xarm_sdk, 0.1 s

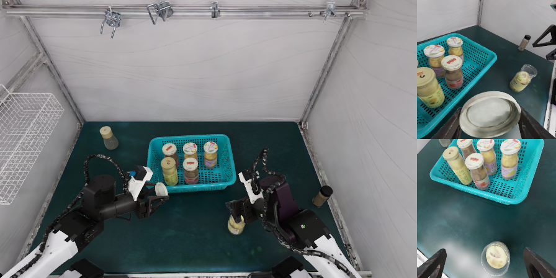R 204 -160 211, 57 48 -66, 47 -86 -21, 87. L 226 90 227, 49 -79 -36, -79 -58 20, 58. Camera -127 -50 895, 65 -2 -76, -1 -100 1
right.set_servo_cartesian([204.3, -160.3, 210.6, -162.2, -45.8, 15.8])
right.set_gripper_position(793)
left.set_servo_cartesian([225.8, 90.2, 226.9, 150.9, -65.9, -26.8])
left.set_gripper_position(532)

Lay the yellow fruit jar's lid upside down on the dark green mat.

right.set_servo_cartesian([197.1, -175.4, 189.4, -177.0, -44.1, 26.9])
right.set_gripper_position(805)
left.set_servo_cartesian([214.9, 116.8, 208.2, 155.0, -56.7, -30.8])
left.set_gripper_position(394)
